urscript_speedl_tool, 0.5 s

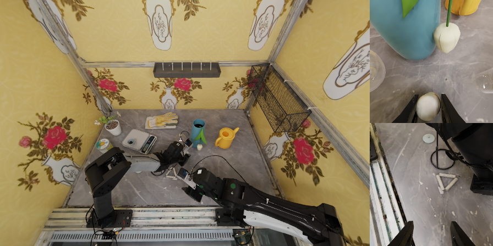R 4 659 180, -62 72 30, 44 0 90, 46. L 9 758 381, 55 66 50, 67 0 -74, 27. Camera 800, -1 77 64, 100 1 0

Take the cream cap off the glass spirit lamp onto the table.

speedl(in_tool([0.001, 0.000, 0.000, 0.00, 0.00, 0.00]), a=5) # right
rq_move(124) # right
speedl(in_tool([-0.018, 0.001, 0.010, 0.00, -0.01, 0.00]), a=5) # left
rq_move(255) # left
